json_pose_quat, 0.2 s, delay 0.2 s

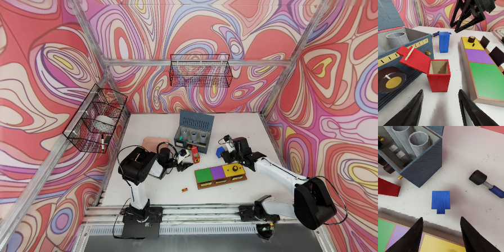R 309 -167 100, 58 28 -77, 43 -90 0, 61. L 288 56 51, 31 -90 -32, -94 -33 0, 56. Camera -121 64 886, 64 -1 -77, -1 -100 0
{"right": {"position": [0.309, -0.167, 0.100], "rotation": [0.077, -0.917, -0.207, -0.333], "gripper": 0.061}, "left": {"position": [0.288, 0.056, 0.051], "rotation": [0.340, 0.663, -0.468, 0.476], "gripper": 0.056}}

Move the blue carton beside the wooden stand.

{"right": {"position": [0.334, -0.154, 0.075], "rotation": [0.077, -0.912, -0.202, -0.348]}, "left": {"gripper": 0.057}}
